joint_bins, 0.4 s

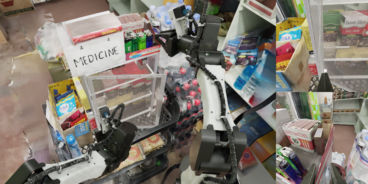R joints -22 87 93 -21 -49 -7, 437 -270 416, 87 46 -17, 46 -89 -7, 25. L joints -58 94 49 11 -62 -31, 325 -15 158, 95 13 -27, 13 -99 -2, 0. Camera -127 -4 855, 60 -20 -77, -30 -95 1

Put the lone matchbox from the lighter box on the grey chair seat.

129 130 128 132 128 130 65 128 128 128 128 128 128 0
